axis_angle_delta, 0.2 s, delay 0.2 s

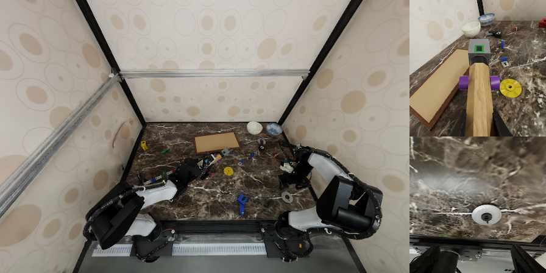R 177 -382 89, -24 3 -97, 4 -100 -4, 82. L 297 31 138, 63 -68 -37, -77 -59 -24, 28. Camera -55 64 799, 63 -1 -77, -1 -100 0

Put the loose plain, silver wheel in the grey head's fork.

right position: -0.9 -1.6 -2.1; rotation: -0.21 0.20 0.96 3.5; gripper: 8.2
left position: 0.0 0.0 0.0; rotation: 0.63 -0.68 -0.38 0.1; gripper: 0.0
